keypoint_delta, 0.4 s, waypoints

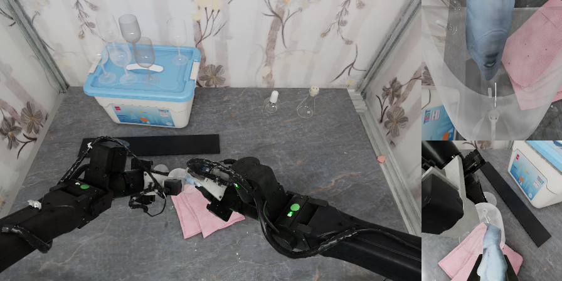R -21 550 267, -68 52 52, 49 -21 85, 21. L -118 603 316, 61 64 48, -5 62 -78, 6. Camera 712, -1 81 58, 100 1 0

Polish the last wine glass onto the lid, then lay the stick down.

R509497514534508537495496495 L500501500499498502499506493
